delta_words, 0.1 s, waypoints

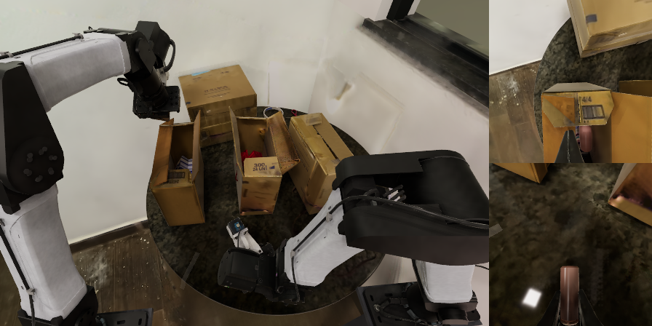R 3 638 230, -29 79 54, 86 -4 52, 18. L -201 424 516, -1 92 39, 100 -1 6, 0. Camera 678, 0 76 65, 100 0 0

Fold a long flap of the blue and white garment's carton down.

R left 6 up 12 away 2 tipleft 2 close 13 L left 8 down 57 away 1 tipnear 3 ccw 2 tipleft 1
